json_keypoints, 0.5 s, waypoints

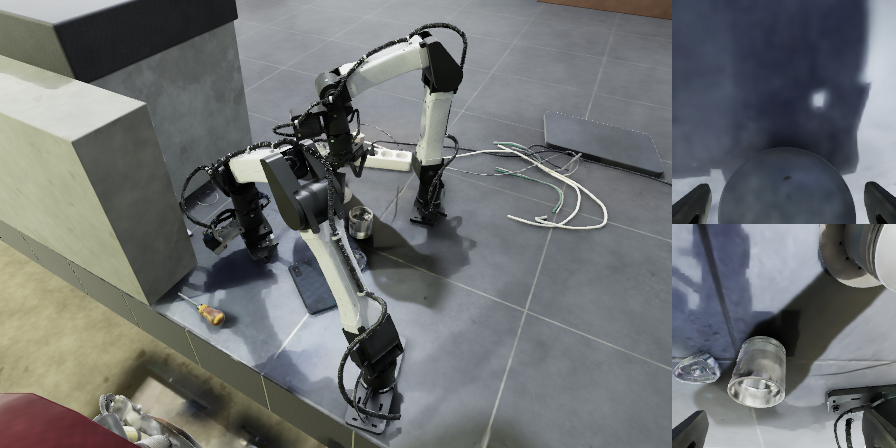R 193 -142 122, -21 6 -98, -20 -98 -1, 94. L 360 50 25, -4 -6 -100, 73 -68 1, 93. Camera -60 690 773, 24 -70 -67, -95 -32 0
{"right": {"points": [218.6, -148.6, 239.0, 204.3, -85.8, 122.8, 181.6, -197.6, 121.2]}, "left": {"points": [364.4, 57.6, 144.8, 401.0, 11.5, 25.8, 318.1, 89.0, 24.4]}}

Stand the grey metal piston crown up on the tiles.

{"right": {"points": [213.4, -128.0, 223.2, 187.7, -63.4, 110.0, 158.6, -173.6, 111.1]}, "left": {"points": [374.8, 70.6, 143.4, 391.4, 7.2, 27.9, 310.9, 87.8, 28.3]}}
